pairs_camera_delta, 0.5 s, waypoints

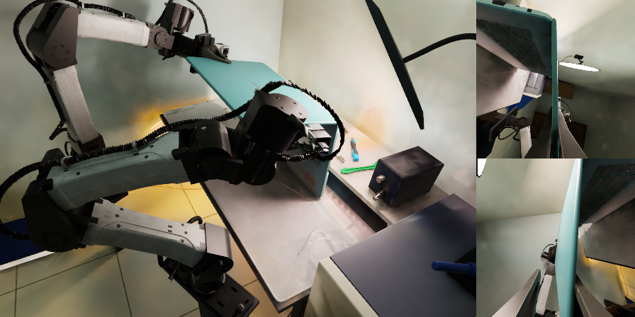R 53 -88 606, 15 -54 83, -12 82 56, 41. L -32 -255 852, 88 41 -24, 23 -81 -54, 6. Camera 632, 0 -76 -65

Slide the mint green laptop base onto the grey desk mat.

R: position x=+81 y=+58 z=+13 rotation rx=-9.3 ry=-10.1 rz=+17.8 grip=+29 | L: position x=-16 y=+18 z=+5 rotation rx=+1.2 ry=+2.1 rz=-2.6 grip=-6
